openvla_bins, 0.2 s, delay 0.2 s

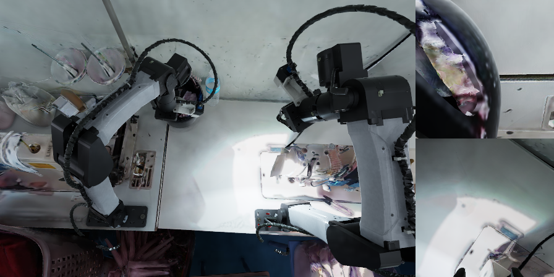R 206 -61 559, -23 2 97, 85 -48 21, 34. L -131 -82 740, -6 29 95, -10 95 -30, 6. Camera 782, 1 -38 -93

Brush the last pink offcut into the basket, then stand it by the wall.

128 128 128 128 128 128 92 128 130 132 128 127 128 0
